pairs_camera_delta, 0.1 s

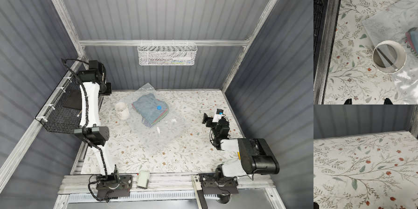R 390 78 906, 11 -60 79, 99 11 -5, 95. L -314 -68 781, -15 21 97, 98 -9 17, 31. Camera 885, 0 -63 -78

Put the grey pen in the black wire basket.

R: position x=+0 y=+0 z=+0 | L: position x=+18 y=+25 z=+73 rotation rx=-6.9 ry=+2.6 rz=-8.4 grip=+1
